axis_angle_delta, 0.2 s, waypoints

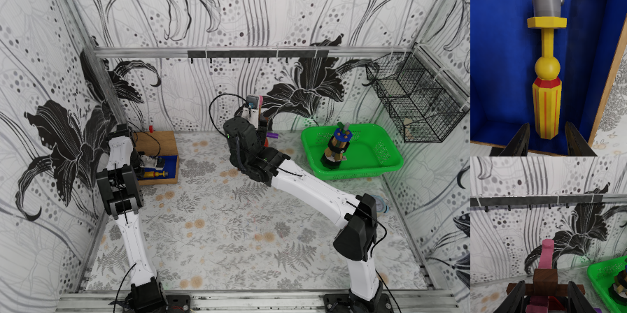R 443 12 390, 97 -22 -9, -23 -97 -3, 45. L 490 459 37, 13 1 -99, -99 -4 -13, 36. Camera -143 68 919, 63 0 -78, -1 -100 0

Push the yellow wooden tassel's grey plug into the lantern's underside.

right position: 1.3 -0.1 -0.9; rotation: -0.83 0.56 0.02 1.6; gripper: 4.6
left position: 0.3 -0.1 -1.3; rotation: -0.55 0.66 0.51 1.0; gripper: 3.5
